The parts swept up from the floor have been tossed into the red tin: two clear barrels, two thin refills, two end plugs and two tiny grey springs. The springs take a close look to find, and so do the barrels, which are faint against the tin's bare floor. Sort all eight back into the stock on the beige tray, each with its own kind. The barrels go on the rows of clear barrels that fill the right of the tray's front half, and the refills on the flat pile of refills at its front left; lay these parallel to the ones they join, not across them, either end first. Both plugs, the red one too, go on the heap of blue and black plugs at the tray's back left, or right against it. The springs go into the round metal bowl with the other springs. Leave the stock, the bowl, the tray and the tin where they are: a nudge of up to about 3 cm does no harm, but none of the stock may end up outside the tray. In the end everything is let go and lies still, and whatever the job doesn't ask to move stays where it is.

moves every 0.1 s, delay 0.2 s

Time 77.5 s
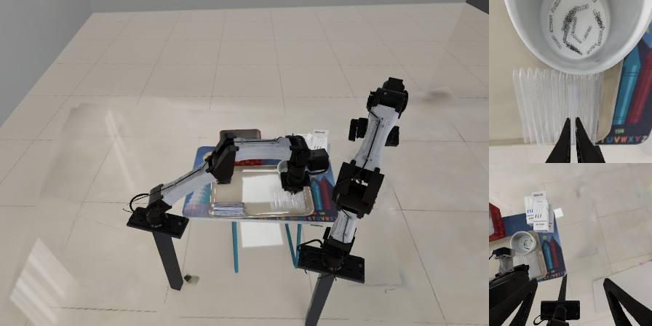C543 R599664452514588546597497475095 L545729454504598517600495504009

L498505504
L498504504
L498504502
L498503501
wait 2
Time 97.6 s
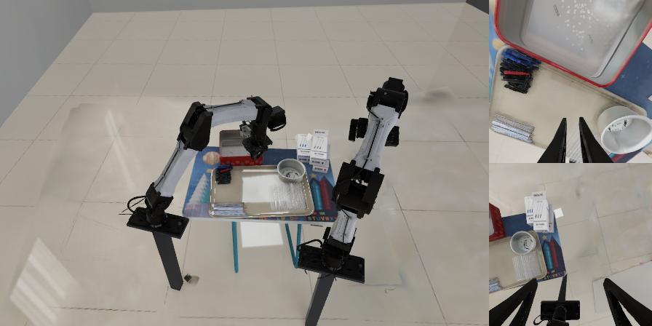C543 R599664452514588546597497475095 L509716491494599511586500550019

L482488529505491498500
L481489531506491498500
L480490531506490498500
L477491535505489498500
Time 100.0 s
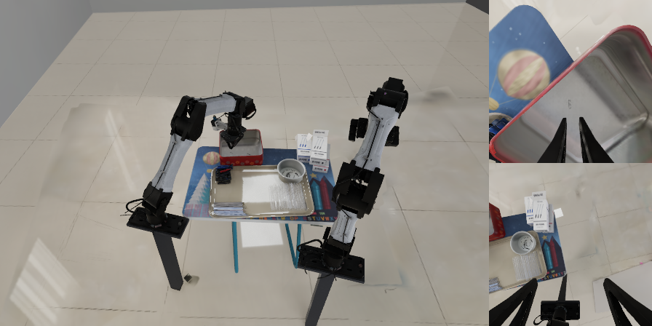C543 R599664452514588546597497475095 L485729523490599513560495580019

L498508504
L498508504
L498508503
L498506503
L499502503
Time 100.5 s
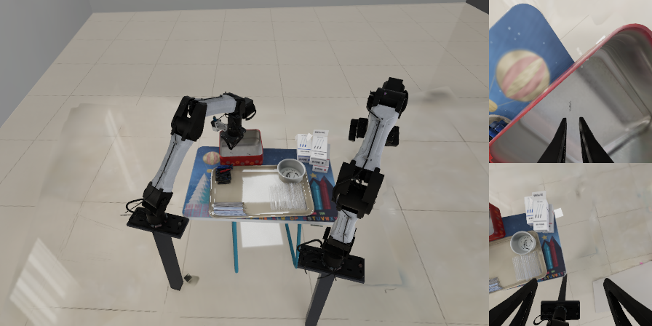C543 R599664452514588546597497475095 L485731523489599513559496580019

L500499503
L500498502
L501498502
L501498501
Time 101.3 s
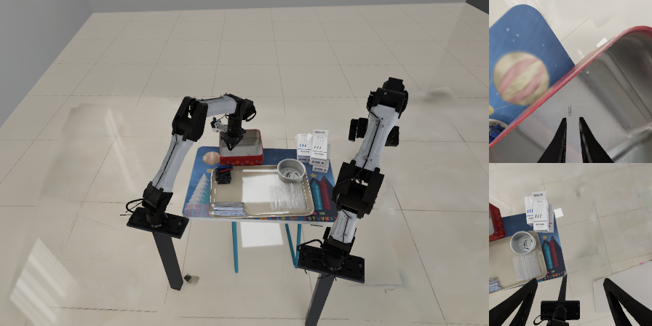C543 R599664452514588546597497475095 L484732524488598513559496581019

L497503496499500501500
L497511496498500502500
L496518495496499503500
L496522495495500503500
L497523495495500503500
L498517496496500502500
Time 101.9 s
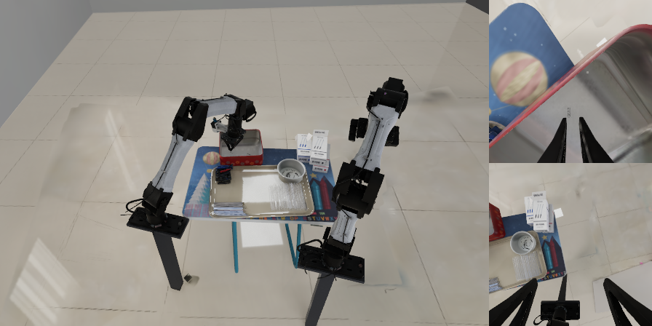C543 R599664452514588546597497475095 L484734524487598512558497581019

L500510497
L501507497
L501507497
L501507497
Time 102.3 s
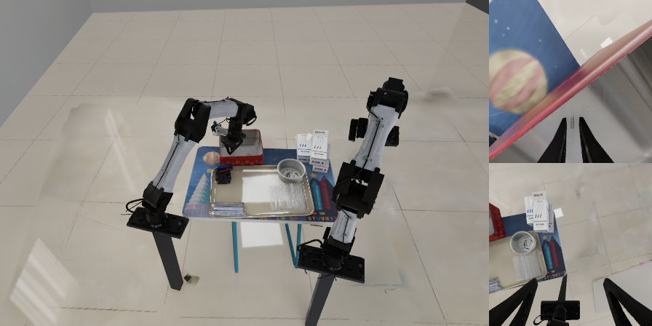C543 R599664452514588546597497475095 L484738524485598510558501581019

L502508497
L502508497498501501481
L501508496498501501481
L501507497498501501493
L501507496
L502507497
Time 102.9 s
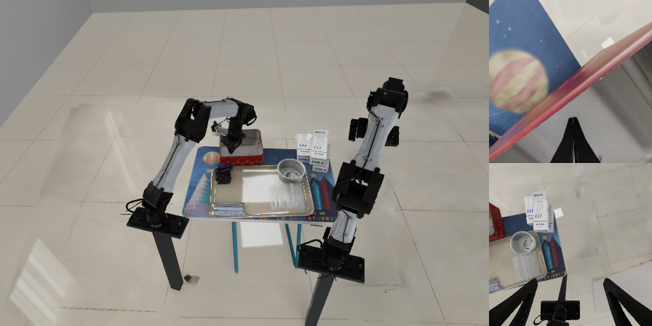C543 R599664452514588546597497475095 L483738523485598509558502581003

L502507497
L501501498500500499498
L500496498
L499483498503500497498
L499470497505500496498
L500458497507500494498
L500444498509500492498
L501438500511500491498
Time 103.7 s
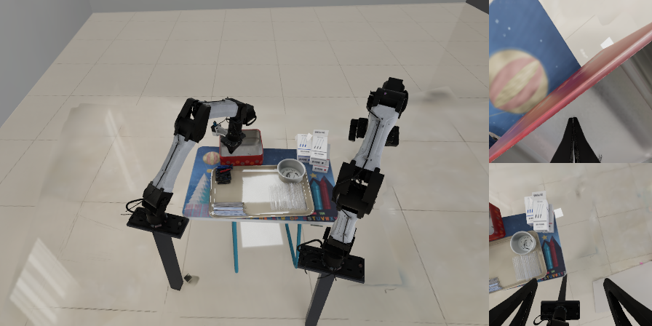C543 R599664452514588546597497475095 L483738523485598510558501581003

L502437501511500491498
L502451500508500493498
L500467498505500496498
L499476497503500497498
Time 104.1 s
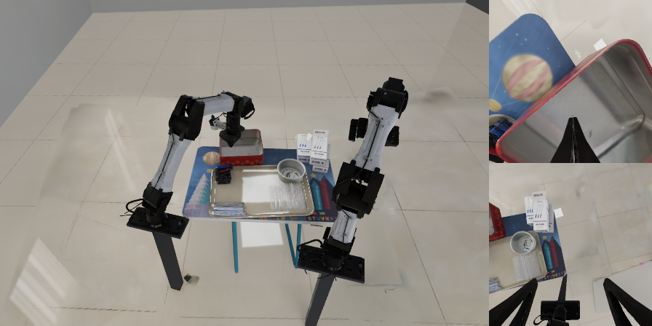C543 R599664452514588546597497475095 L484727524490598517558492581003

L499476497503500497498
L499476497503500497498
L499476497503500497498
L499477497503500497498
L499481497502500498498
L499489497
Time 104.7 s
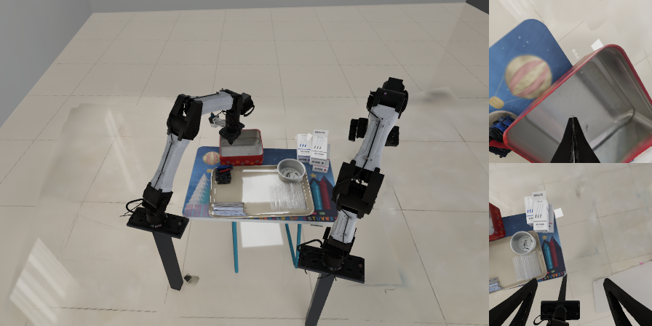C543 R599664452514588546597497475095 L484724524492598519558489581003

L499499498
L500504499
L501504500
L501504500
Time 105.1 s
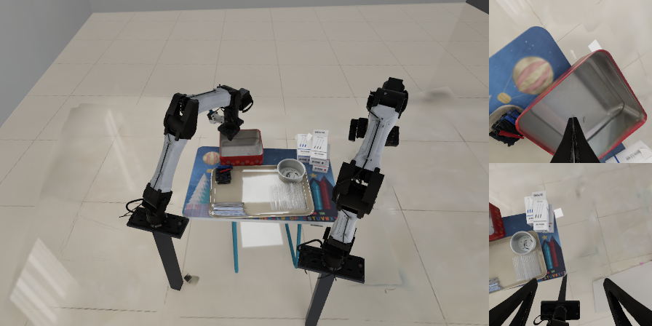C543 R599664452514588546597497475095 L483719523494598521558487581003

L501504501
L501504501
L501504501
L501504501
L501504501
L501503501
L506494498500506501498
L512483495500512502498
L525480489500519503498
L534481482500525504498
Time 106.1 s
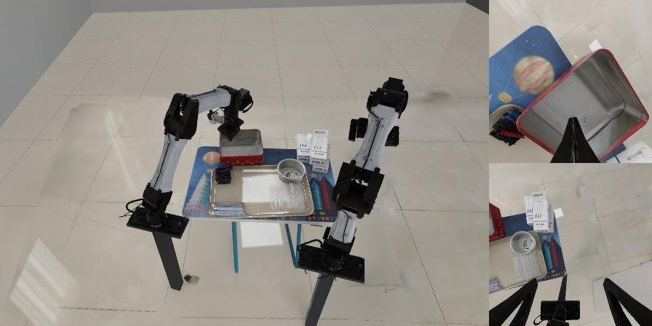C543 R599664452514588546597497475095 L484718523494598520559487580003

L525492483499520505498
L524500481498521506498
L525503482499522506498
L519501488500517505498
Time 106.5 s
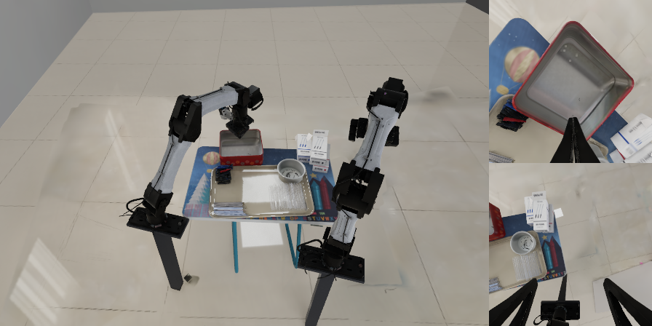C543 R599664452514588546597497475095 L495713518497597523574487566003

L524499486501520504498
L529498484502522504498
L523498489502518503498
L526499487503520503498
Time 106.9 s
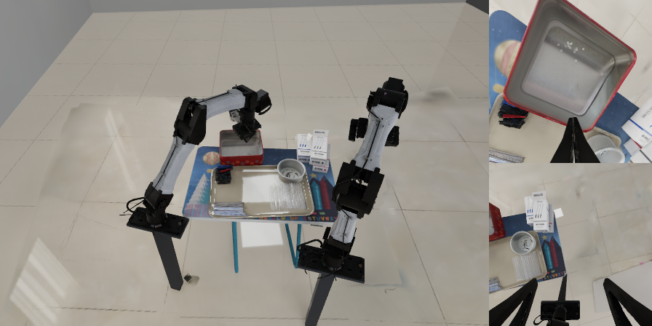C543 R599664452514588546597497475095 L502714513498598522585490552003

L528499486503522502498
L522499491503518502498
L527499490504520501498
L532499487505522500498
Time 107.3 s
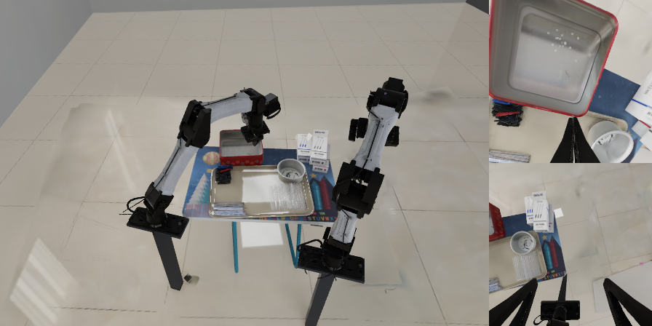C543 R599664452514588546597497475095 L511714508501597523593491534003

L526498491504518500498
L532498490505520499498
L536497490506522498498
L542498486506526497498
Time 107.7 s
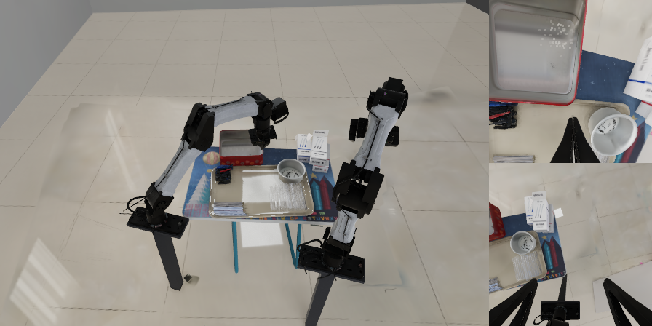C543 R599664452514588546597497475095 L518714502505597524598491516003

L545498484507528496498
L548498481507529495498
L549497482507529495498
L549500484508529495498
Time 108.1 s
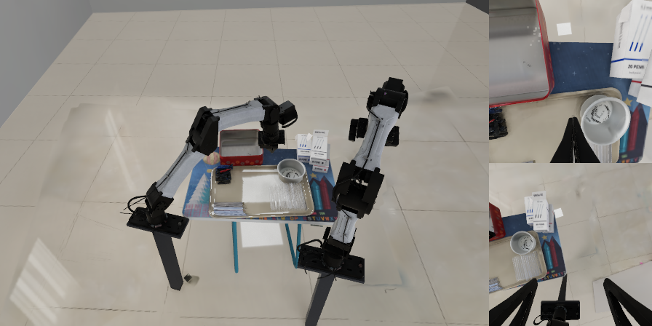C543 R599664452514588546597497475095 L529714497511596526599490493003

L549504485508529495498
L542516487506529498498
L536522490505528499498
L526519495503522500498
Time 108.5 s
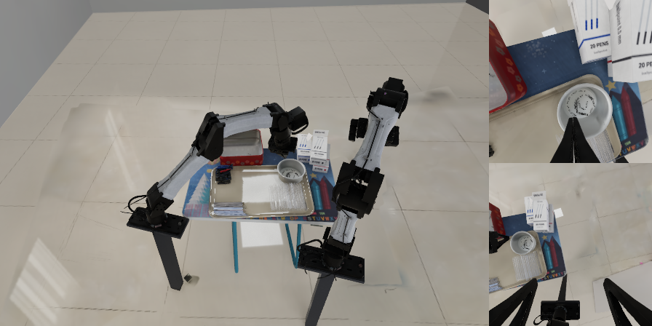C543 R599664452514588546597497475095 L541716490521594525593489466003

L518519499502517501498
L514515502502514500498
L510514502502512501498
L509514501501511501498
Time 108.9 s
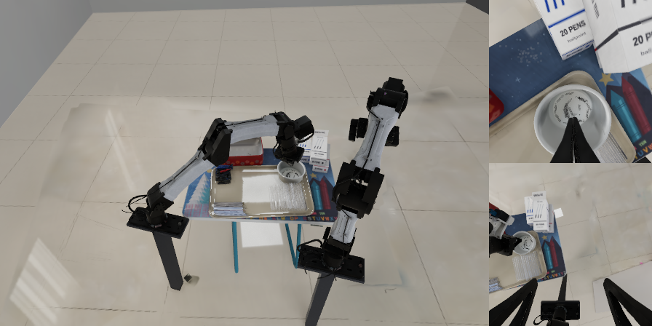C543 R599664452514588546597497475095 L547724488523595521585492448003

L509512501501509500498
L508510501501506500498
L507507501501504499498
L507506502501503499498
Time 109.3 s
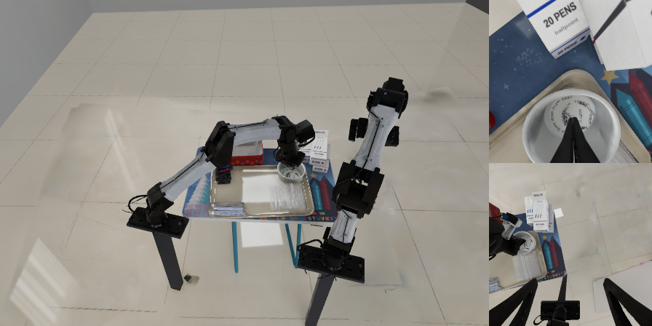C543 R599664452514588546597497475095 L548729488521596519580494441003

L506507502
L506508503
L506506502501501499498
L506506502
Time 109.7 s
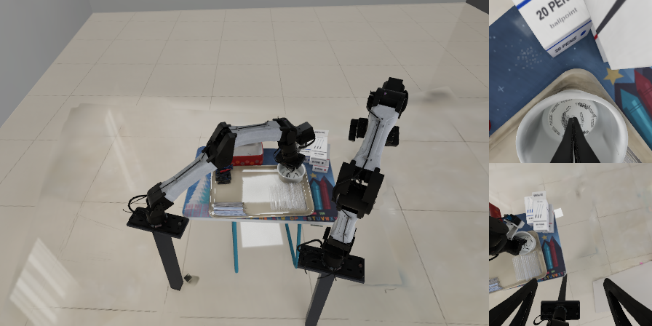C543 R599664452514588546597497475095 L548732488520596518579495439003

L505505502
L504502502
L505499503
L505498502
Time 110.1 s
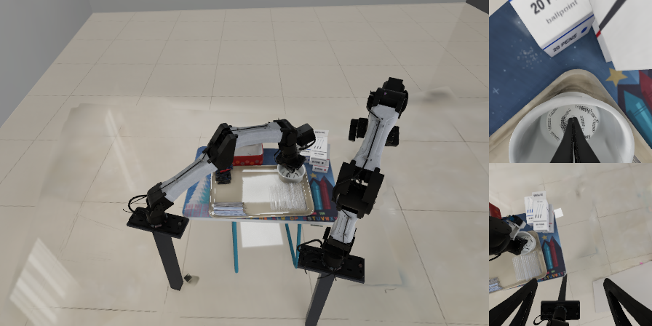C543 R599664452514588546597497475095 L548733488520596518579495439003

L504498502
L503500501
L502500502
L502500502
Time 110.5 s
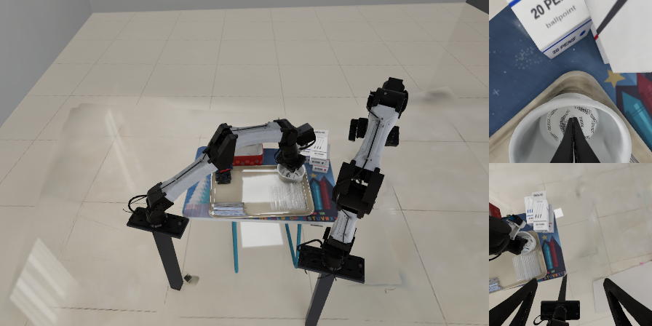C543 R599664452514588546597497475095 L549733488521596519579495439003

L502500501
L502500501
hold
hold
hold
